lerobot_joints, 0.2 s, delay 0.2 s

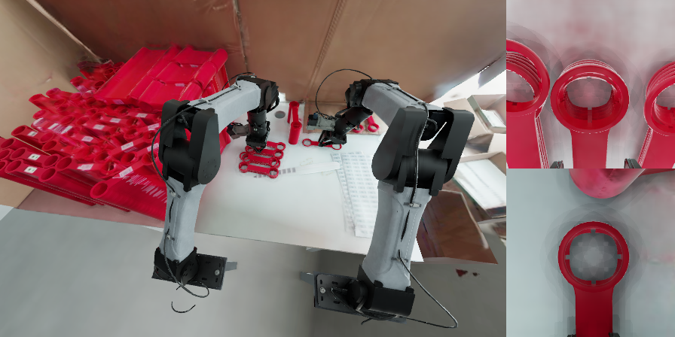R joints -1 142 121 -69 -24 -87, 482 -168 18, 1 41 -91, 100 -7 -1, 20. L joints -21 134 115 -71 0 -104, 427 70 40, 0 0 -100, 99 -11 1, 37. Camera 43 2 551, 48 13 -87, 13 -99 -8
{"right_j1.pos": -1.0, "right_j2.pos": 142.2, "right_j3.pos": 121.5, "right_j4.pos": -68.8, "right_j5.pos": -24.5, "right_j6.pos": -86.8, "right_grip.pos": 21, "left_j1.pos": -20.8, "left_j2.pos": 133.7, "left_j3.pos": 115.0, "left_j4.pos": -70.8, "left_j5.pos": 0.1, "left_j6.pos": -104.3, "left_grip.pos": 40}

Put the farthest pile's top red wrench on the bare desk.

{"right_j1.pos": -1.0, "right_j2.pos": 142.2, "right_j3.pos": 121.1, "right_j4.pos": -68.8, "right_j5.pos": -24.4, "right_j6.pos": -86.8, "right_grip.pos": 18, "left_j1.pos": -20.6, "left_j2.pos": 133.8, "left_j3.pos": 113.6, "left_j4.pos": -70.5, "left_j5.pos": 0.3, "left_j6.pos": -103.1, "left_grip.pos": 39}
